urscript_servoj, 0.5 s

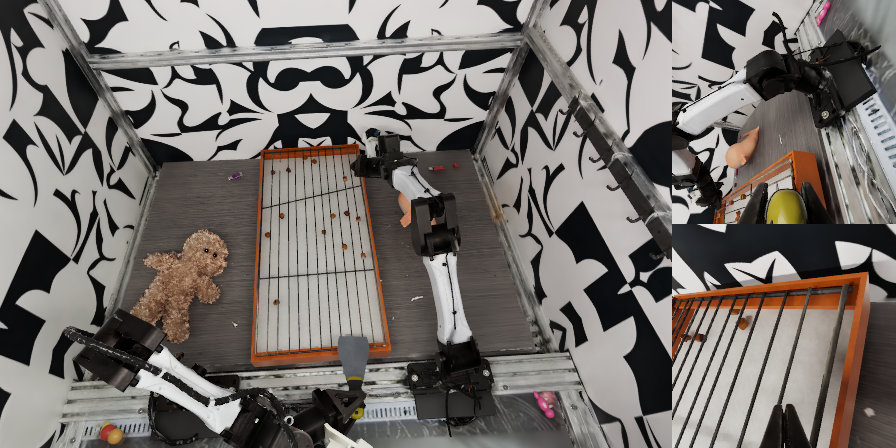R joints 9 148 125 -16 -28 16, 644 -126 81, 60 57 -56, 30 -81 -50, 0. L joints -119 83 36 22 -51 44, -64 -73 169, 39 -87 -30, -50 8 -86, 20. Camera -187 -31 980, 56 -2 -83, -6 -100 -1
servoj([0.1521, 2.5840, 2.1744, -0.2757, -0.4884, 0.2844]) # right
rq_move(255) # right
servoj([-2.0734, 1.4498, 0.6350, 0.3769, -0.8831, 0.7691]) # left
rq_move(198) # left

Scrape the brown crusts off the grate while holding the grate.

servoj([0.1502, 2.6088, 2.1754, -0.3167, -0.4690, 0.2857]) # right
servoj([-1.7977, 1.3878, 0.4121, 0.6614, -0.5107, 0.9565]) # left
rq_move(255) # left
